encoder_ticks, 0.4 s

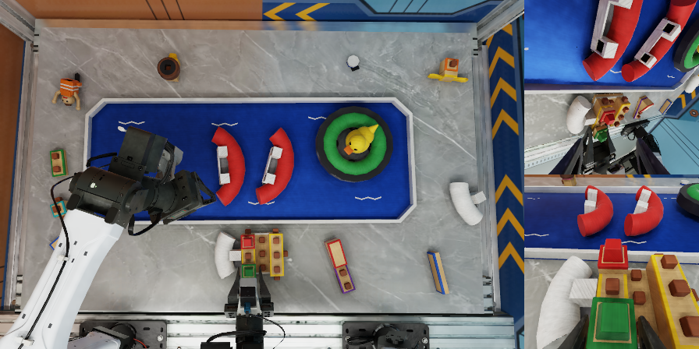R joints 89 110 57 -32 62 85, 154 12 51, 89 3 -46, 3 -100 0, 43. L joints -19 104 91 -72 32 -41, 313 107 161, -9 -53 -84, 38 -80 46, 51. Camera 301 -10 860, 10 -1 -100, 1 -100 1
3062,3302,2698,1681,2756,3011,43,1832,3233,3086,1230,2413,1582,51

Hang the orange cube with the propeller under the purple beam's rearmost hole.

3151,3273,2820,1398,2753,3193,45,1832,3233,3086,1230,2413,1582,51
